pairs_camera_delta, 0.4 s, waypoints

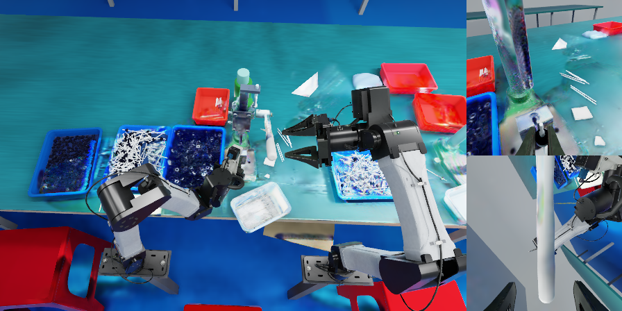R 126 -26 644, -96 9 26, 21 86 47, 56. L 18 11 947, 42 -63 65, 90 39 -20, 13. Camera 904, 1 -52 -85

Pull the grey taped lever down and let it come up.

R: position x=-31 y=+3 z=+7 rotation rx=+0.0 ry=-0.1 rz=-0.1 grip=+1 | L: position x=+1 y=-15 z=+9 rotation rx=-1.9 ry=-0.8 rz=+0.3 grip=-13
